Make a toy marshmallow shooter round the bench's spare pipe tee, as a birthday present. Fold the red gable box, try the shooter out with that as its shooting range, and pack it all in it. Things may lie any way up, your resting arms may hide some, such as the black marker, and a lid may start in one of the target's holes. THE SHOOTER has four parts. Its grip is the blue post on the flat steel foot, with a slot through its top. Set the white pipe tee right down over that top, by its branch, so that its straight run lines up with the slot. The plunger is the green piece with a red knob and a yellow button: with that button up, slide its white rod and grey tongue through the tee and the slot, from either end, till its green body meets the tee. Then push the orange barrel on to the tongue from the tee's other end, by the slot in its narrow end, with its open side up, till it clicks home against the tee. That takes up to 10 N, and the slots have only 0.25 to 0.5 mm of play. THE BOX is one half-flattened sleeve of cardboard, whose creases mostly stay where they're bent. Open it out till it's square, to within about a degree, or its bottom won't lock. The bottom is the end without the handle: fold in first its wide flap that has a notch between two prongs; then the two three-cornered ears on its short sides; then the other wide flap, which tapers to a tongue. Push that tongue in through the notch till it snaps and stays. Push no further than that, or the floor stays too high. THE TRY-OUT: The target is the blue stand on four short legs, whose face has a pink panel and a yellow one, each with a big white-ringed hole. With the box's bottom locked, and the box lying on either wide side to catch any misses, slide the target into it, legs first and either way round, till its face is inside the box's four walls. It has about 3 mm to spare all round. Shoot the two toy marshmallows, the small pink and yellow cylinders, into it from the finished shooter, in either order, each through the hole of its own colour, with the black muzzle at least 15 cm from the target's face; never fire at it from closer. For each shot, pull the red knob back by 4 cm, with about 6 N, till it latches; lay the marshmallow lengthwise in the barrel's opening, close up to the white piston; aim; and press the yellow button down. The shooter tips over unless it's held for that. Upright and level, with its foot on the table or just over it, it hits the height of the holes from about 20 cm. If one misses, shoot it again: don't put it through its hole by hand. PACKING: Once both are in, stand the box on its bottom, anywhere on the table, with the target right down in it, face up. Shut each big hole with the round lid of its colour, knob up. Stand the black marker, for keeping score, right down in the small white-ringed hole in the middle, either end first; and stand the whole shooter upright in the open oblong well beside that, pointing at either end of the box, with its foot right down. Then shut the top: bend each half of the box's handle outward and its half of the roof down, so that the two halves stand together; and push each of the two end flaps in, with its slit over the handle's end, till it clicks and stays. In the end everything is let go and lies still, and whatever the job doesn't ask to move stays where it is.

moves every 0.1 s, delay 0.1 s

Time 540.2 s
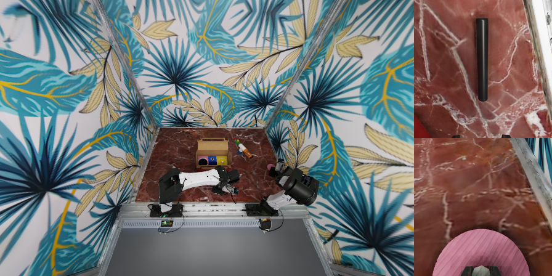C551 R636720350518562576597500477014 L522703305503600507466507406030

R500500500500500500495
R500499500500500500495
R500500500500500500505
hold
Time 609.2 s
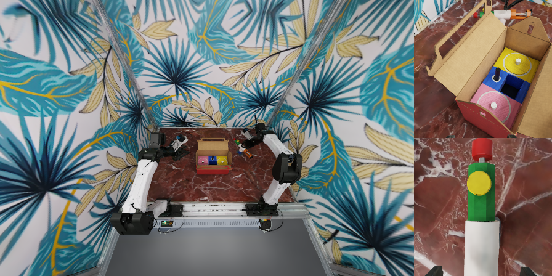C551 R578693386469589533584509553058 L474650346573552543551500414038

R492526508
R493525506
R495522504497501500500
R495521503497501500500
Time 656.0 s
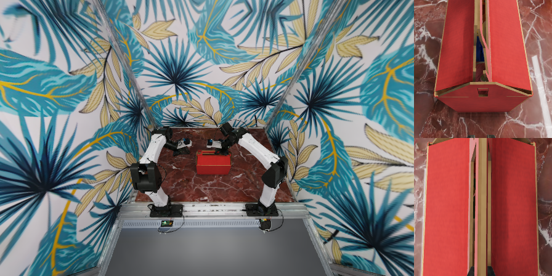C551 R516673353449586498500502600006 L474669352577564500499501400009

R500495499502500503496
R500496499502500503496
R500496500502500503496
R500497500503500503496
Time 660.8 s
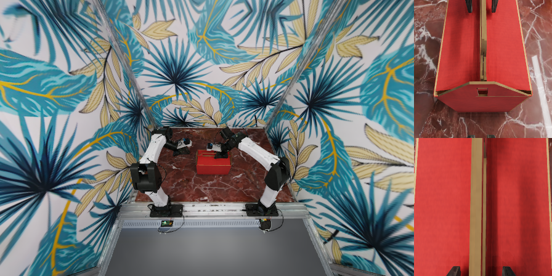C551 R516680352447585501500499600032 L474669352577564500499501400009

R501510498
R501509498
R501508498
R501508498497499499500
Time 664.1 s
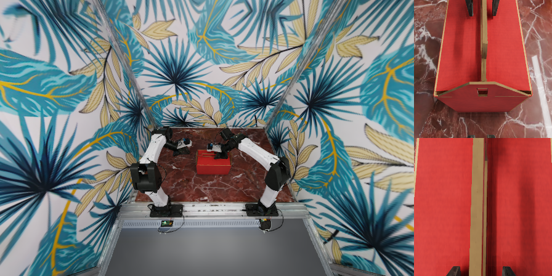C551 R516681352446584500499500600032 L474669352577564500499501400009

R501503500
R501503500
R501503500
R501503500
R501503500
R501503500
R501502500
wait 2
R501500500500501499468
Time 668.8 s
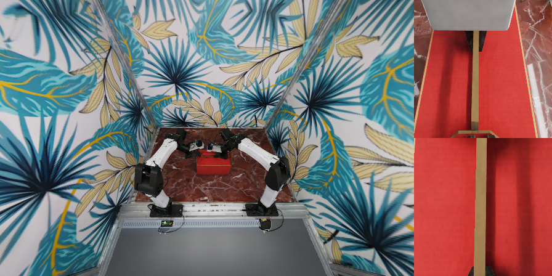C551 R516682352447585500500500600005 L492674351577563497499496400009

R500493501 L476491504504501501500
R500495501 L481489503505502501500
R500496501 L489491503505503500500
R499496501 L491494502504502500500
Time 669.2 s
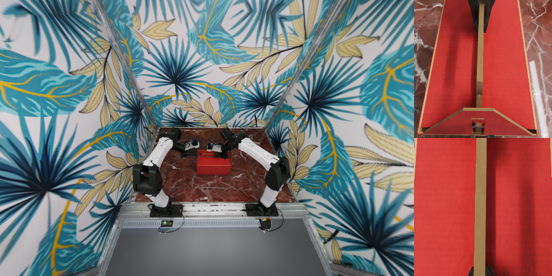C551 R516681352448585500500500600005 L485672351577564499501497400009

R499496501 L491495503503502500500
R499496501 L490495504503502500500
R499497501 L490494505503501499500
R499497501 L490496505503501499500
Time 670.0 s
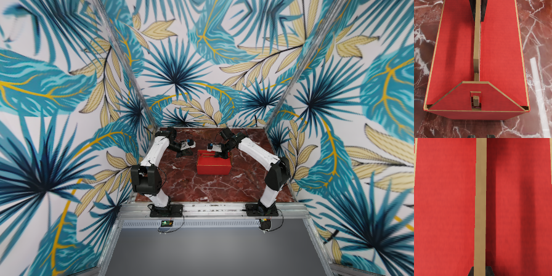C551 R517681352448585500501501600005 L479670351576565499500499400009

R498497501 L500499506
R498498501 L500498506
R498498501 L500498507
R498498501 L500498507
R498498501 L500498507
R498498501 L500499506
R498498501 L500499506
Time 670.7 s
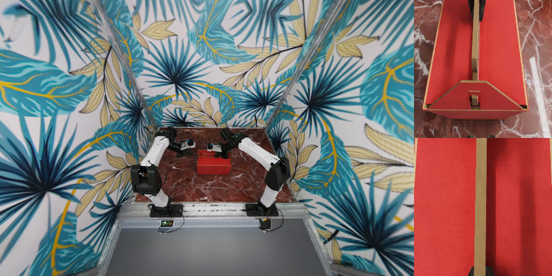C551 R517681352448586500501501600005 L479670351576565499500499400009

R498498501 L500500506
R498498501 L500500505
R498498501 L499500505
R498498501 L499500505
R498498501 L499500505
R498498501 L500500505
R498498501 L500500505
R498498500 L500500504
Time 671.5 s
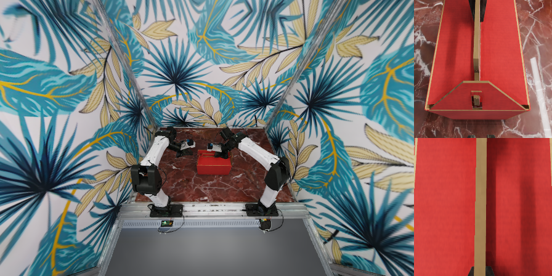C551 R517681352448586500501501600005 L479670351577564499499500400009

R498498500 L500499504
R498498500 L500499504
R498498501 L500499504
R498498501 L500500503
R498498501 L500500503
R498498501 L500500503
R498499501 L500500503
R498498501 L500500503
R498498500 L500500503
R498499500 L500500503
R498499501 L500500502
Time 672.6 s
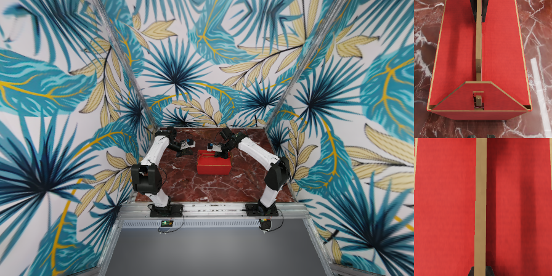C551 R517681352448586500501501600005 L479670352577564499499500400009

R498499501
R498499501
R498499501
R498499501500499501526
R498498501500499501526
R498500499500499501518
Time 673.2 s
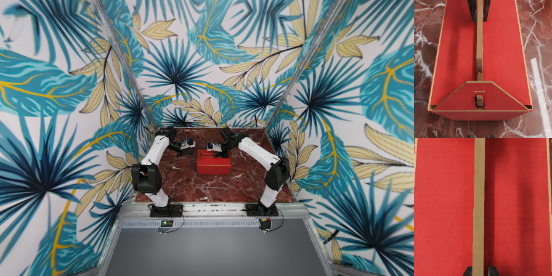C551 R516679353447585501501499600021 L479670352577564499499500400009

R501508495497499499500
R503511493496499498500
R503511492495500498500
R512501492495500498500
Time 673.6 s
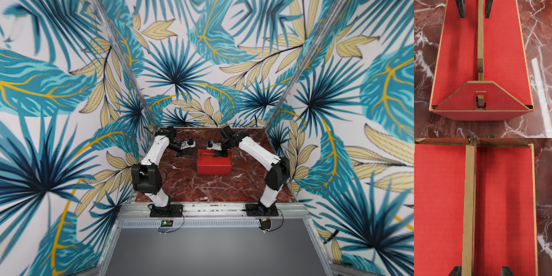C551 R516677354446584503500496600030 L479670352577564500499500400009

R522491492495500498500
R530481490495499498500
R535475488496499498500
R539475484496498498500
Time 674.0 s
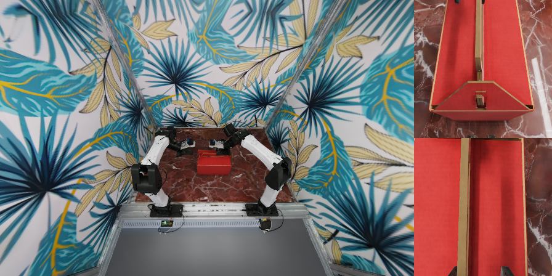C551 R520673356446584504501497600030 L479670352577564500499501400009

R542478481495498498500
R535487481494498498500
R535491480493497498500
R537492480493497498500
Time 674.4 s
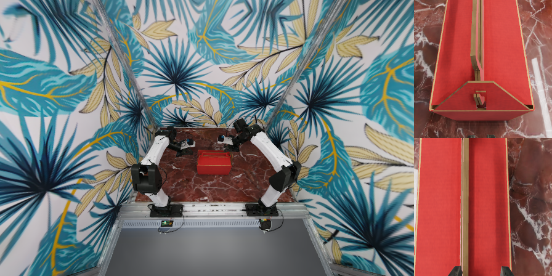C551 R532664356446584506503494600030 L479670352577564500499501400009

R533492481493497498500
R536491485495497505494
R536492488496495511494
R537497488497495518484
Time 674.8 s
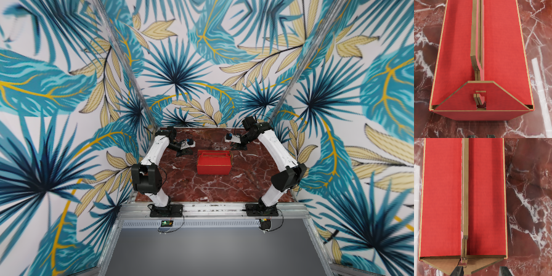C551 R544660357445583507503494600026 L479670352577564500499501400009

R535504487497495522487
R518508483496494518493
R504514480495493514500
R495517478494494511500
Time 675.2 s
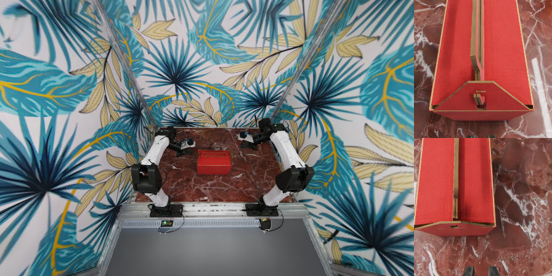C551 R557660359432573510505492600012 L479670352577564500499501400009

R497521478492496509500
R499520481493498507500
R500517484493499506500
R499515484493499505500
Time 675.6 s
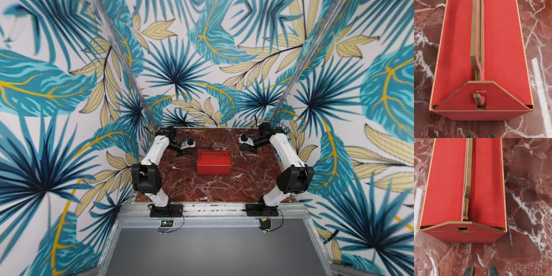C551 R557664356427569506502493600012 L479670352577564500499501400009

R499513484493499505500
R499514483493500505500
R499514482492500504500
R499514483492500504500
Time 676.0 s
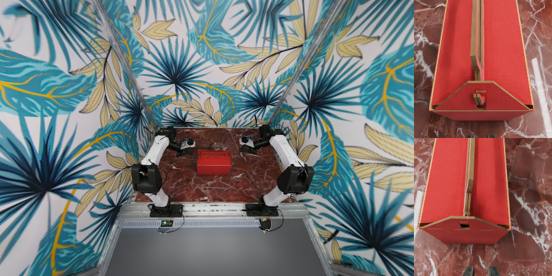C551 R558667356426567506502493600012 L479670352577564500499501400009

R498511484493499504500
R498509485493499503500
R497507485493500503500
R497507485492500503500
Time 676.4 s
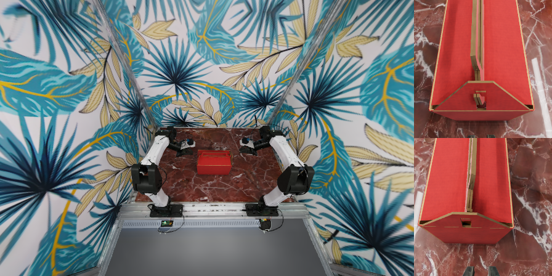C551 R558668355425566506501493600012 L479670352577564500499501400009

R497507484492500503500
R497507484491500503500
R497507484492500503500
R497507484492500502500
R497507484491500502500
R498507484491500502500
R498507484491500502500
R498507484491500502500
R497507484491500502500
R497507484491500502500
R498507484491500502500
R498507484491500502500
R498507484491500502500
R497507484491500502500
R497507484491500502500
R498507484491500502500
R498507484491500502500
R498507484491500502500
R497507484491500502500
R497507484491500502500
R498507484491500502500
R498507484491500502500
R498507484491500502500
R497507484491500502500
R497507484491500502500
R498507484491500502500
R498507484491500502500
R498507484491500502500
R497507484491500502500
R497507484491500502500
R498507484491500502500
R498507484491500502500
R498507484491500502500
R497507484491500502500
R497507484491500502500
R497507484491500502500
R498507484491500502500
R498507484491500502500
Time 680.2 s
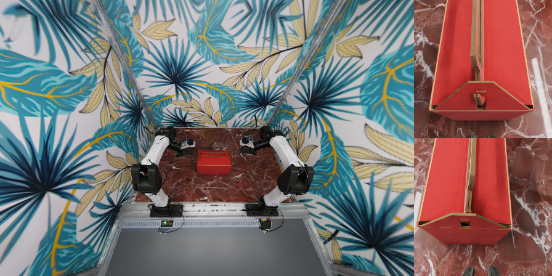C551 R558668355425566506501492600012 L479670352577564500499501400009

R498506485492500502500
R498506486493500502500
R498505487493500502500
R498505487493500502500
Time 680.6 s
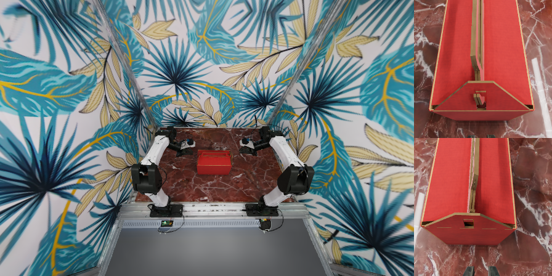C551 R558669355425565505501494600012 L479670352577564500499501400009

R498504488494500502500
R498504488494500502500
R498504488494500502500
R498504488494500502500
R498504488494500502500
R499504490494500501500
R499502493496500501500
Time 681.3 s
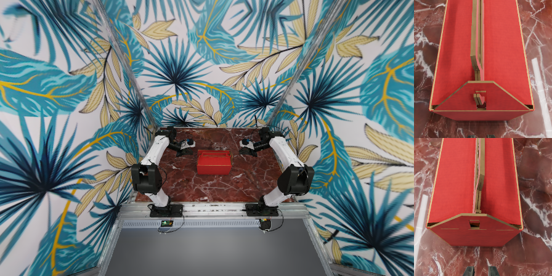C551 R558670353424565503501497600012 L479670352577564500499501400009

R499501496
R500501497
R500501498
R500501498
R500501498
R500501498
R500501498
R500501498
hold
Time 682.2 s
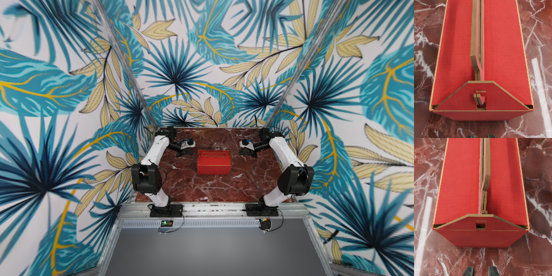C551 R557670352423564501501499600012 L479670352577564500499501400009

hold
hold
hold
R496490500500500500519
R491479501500500500519
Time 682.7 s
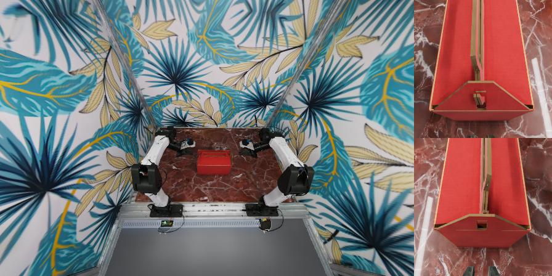C551 R557670351423564501501500600016 L479670352577564500499501400009

R483475502500500499510
R474475504501500498500
R468487503499501497513
R468496505499502496513
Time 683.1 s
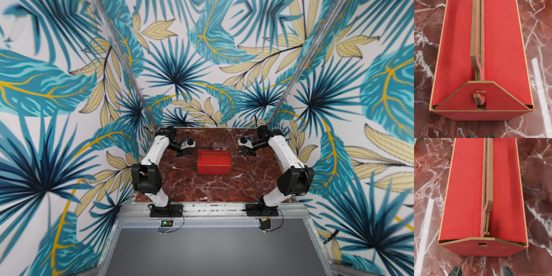C551 R552664351423564499499500600033 L479670352577564500499501400009

R469501509501503494521
R470503512502504493515
R471506513503505493513
R473507515503505494506
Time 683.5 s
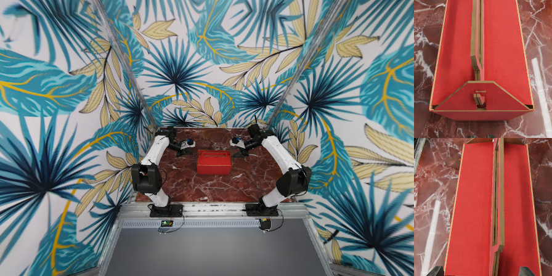C551 R540664349425566495496503600058 L479670352577564500499501400009

R483507515504505495500
R486511514503505496500
R488516513502505496500
R490515511502504496500
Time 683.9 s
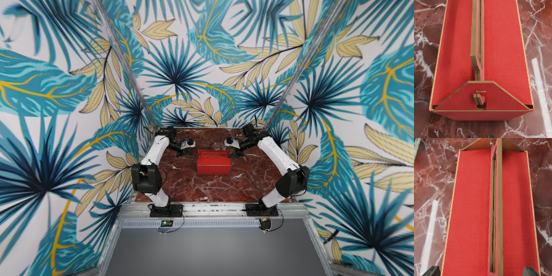C551 R534665349426567497498503600062 L479670352577564500499501400009

R490513511503503497500
R491511511504503497500
R491512510503503497500
R491511510503503497500
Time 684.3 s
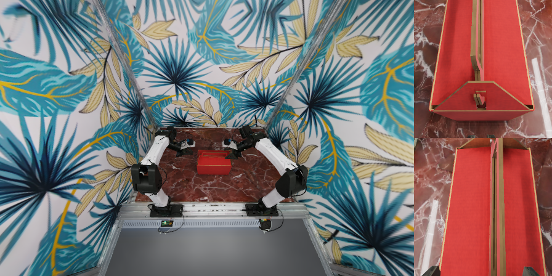C551 R531669349427568497498503600062 L479670352577564500499501400009

R492509510504503498500
R492509510504503498500
R492510509504502498500
R493506510504502498500
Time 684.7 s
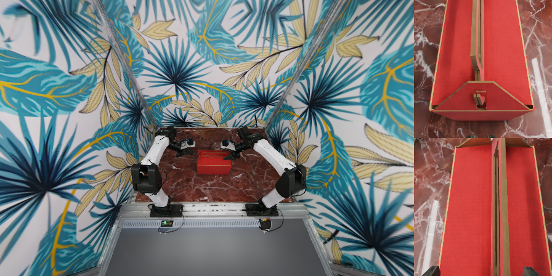C551 R529671349427568496499504600062 L479670352577564500499501400009

R495504510504502498500
R497503510504503498500
R498504510504503497500
R498504509503502497500
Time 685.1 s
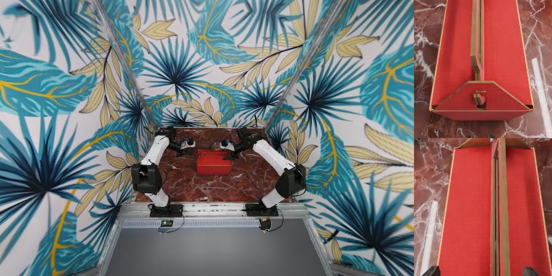C551 R529672349427568497499503600062 L479670352577564500499501400009

R498503509503502497500
R498503509503502498500
R498502509503502498500
R498502509503502498500
R498503509503502498500
R498502508503502498500
R498502509504502498500
R498502509503502498500
R498502509503502498500
R498502508503502498500
R498503508503502498500
R498503508503502498500
R498503509503502498500
R498503508503502498500
R498503509503502498500
R498503509503502498500
R498503508503502498500
R498502508503502498500
R498502508503502498500
R498502509503502498500
R498503508503502498500
R498503508503502498500
R498502509503502498500
R498503509503502498500
R498503508503502498500
R498502508503502498500
R498502508503502498500
R498503509503502498500
R498503508503502498500
R498502508503502498500
R498503509503502498500
R498503508503502498500
R498503509503502498500
R498503509503502498500
R498503508503502498500
R498502508503502498500
R498503508503502498500
R498503509503502498500
R498502509503502498500
R498503509503502498500
R498502508503502498500
R498503509503502498500
R498503509503502498500
R498502511503502498500
R498503513503502498500
R498502515503502498500
R498502517504502498500
R498502517504502498500
R498502516504502498500
R498501515504502498500
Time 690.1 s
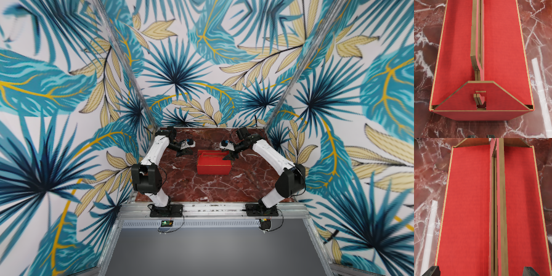C551 R529672349427568497499504600062 L479670352577564500499501400009

R498501515504502498500
R498501515504502498500
R498501515504502498500
R498501515504502498500
R498501513503502498500
R499501509503501499500
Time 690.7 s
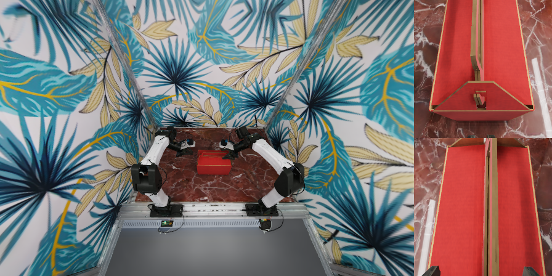C551 R528672351427569498500502600062 L479670352577564500499501400009

R499500505
R499500503
R500500503
R500500502
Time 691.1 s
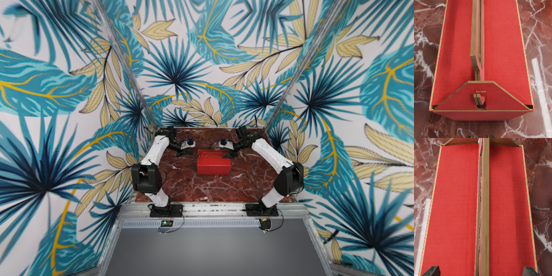C551 R528672353428569500500501600062 L479670352577564500499501400009

R500500502
R500500502
R500501502
R499500502
R500500502
R500500502
R500500502
R500500502
R500500502500501499460
R500500502500501499460
R499500502500500500460
R499501501500500500477
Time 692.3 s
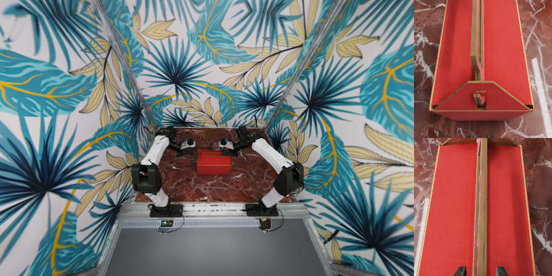C551 R528672353428569500500500600016 L479670352577564500499501400009

R499501500500500500491
R499501500500500500495
R499501500500500500495
R499501500500500500495
R499501498
R499501496
R499501494
R500501492
R500501492
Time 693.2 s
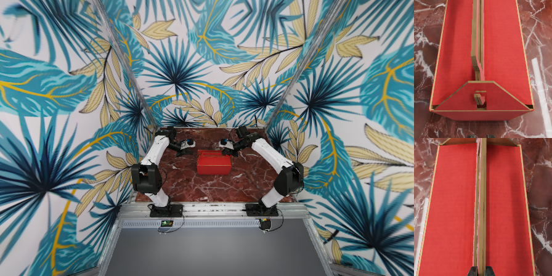C551 R528672353428569500501500600006 L479670352577564500499501400009

R500501493
R500500493
R499500493
R499500493
R500500493
R500500493
R499500493
R500500493
R500500493
R500500493
R500500493
R500500493
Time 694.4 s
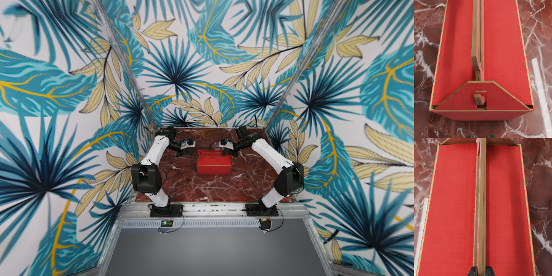C551 R528672353428569501501499600006 L479670352577564500499501400009

R500500493
R499500493
R500500494
R500500494
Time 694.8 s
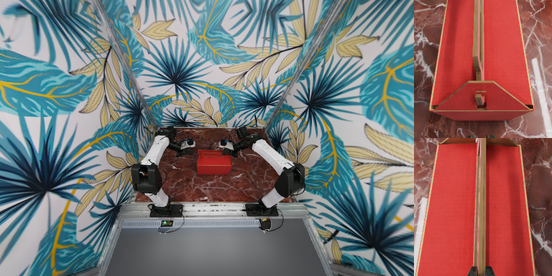C551 R528672353428569502501498600006 L479670352577564500499501400009

R500500494
R500500494
R500500494
R500500494
R500500495
R500500495
R500500496
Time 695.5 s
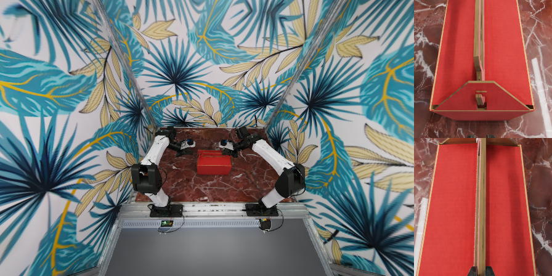C551 R528672352428570502501498600006 L479670352577564500499501400009

R499500497
R499500497
R499500497
R499500497
R499500497
R499500497
R499500497
R499500497
R499500498
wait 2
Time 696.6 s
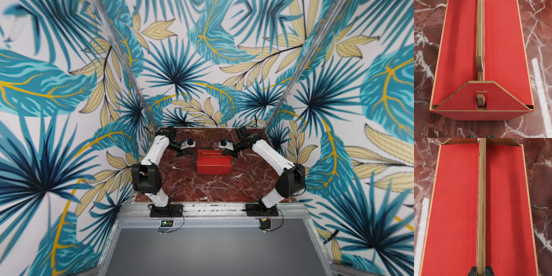C551 R528672352428570502501499600005 L479670352577564500499501400009

hold
R499500499502500500496
R499500498504500500496
R500500498506500500496
R500499499508500500496
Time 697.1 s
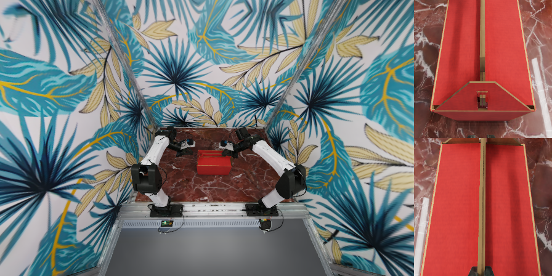C551 R528673351428570502501498600005 L479670352577564500499501400009

R500499501509500500496
R500499502509500500496
R500500503507500500496
R500500504505501500496
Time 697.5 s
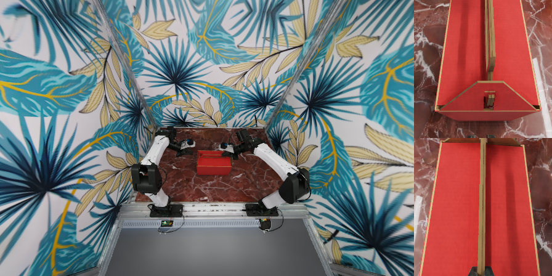C551 R528672349428569506500492600005 L479670352577564500499501400009

R500500505504501500496
R500500505
R500500504
R501499503
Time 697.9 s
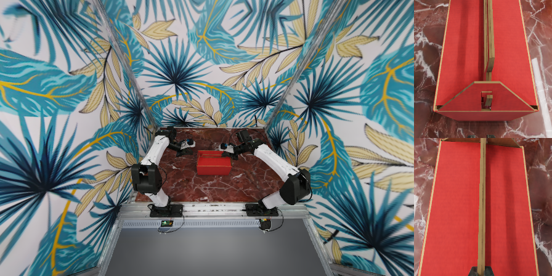C551 R528673349428569508501489599005 L479670352577564500499501400009

R501499503
R500499503
R501499503
R501499503
R500499503
R500499503
R501499503
R500499503
R501499503
R501499503
R500499503
R501499503
R501499503
R501499503
R500499503
R500499503
R500499503
R501499503
R501499503
R500499503
R500499503
R500499503
R500499503
R501499503
R500499503
R500499502
R500499502501500500540
R500499503501500500540
R501499503501500500540
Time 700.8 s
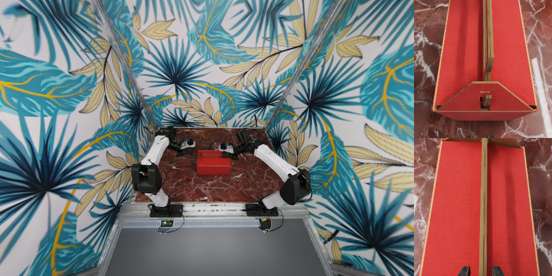C551 R528673349428569508500489599030 L479670352577564500499501400009

R502498505502501501524
R501498506502501501516
R501498506502501501505
R501497507
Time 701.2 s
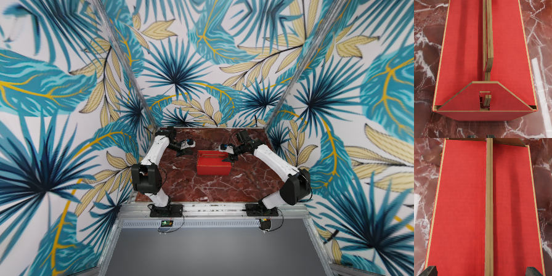C551 R528673348429570507500490600066 L479670352577564500499501400009

R501497507
R501497507
R501497507
R501497507
R501496507
R500497507
R500497506
R500497505
R500497505
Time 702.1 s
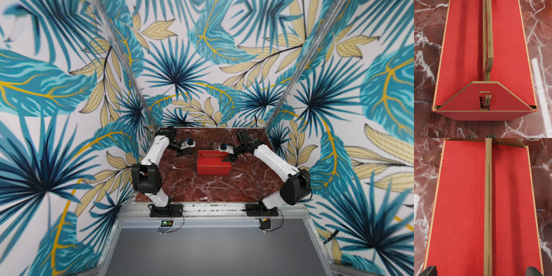C551 R528673349429570507500490599066 L479670352577564500499501400009

R500497505
R500497505
R500497505
R500497505
R500497504
R499498503
R499498502
R499498502
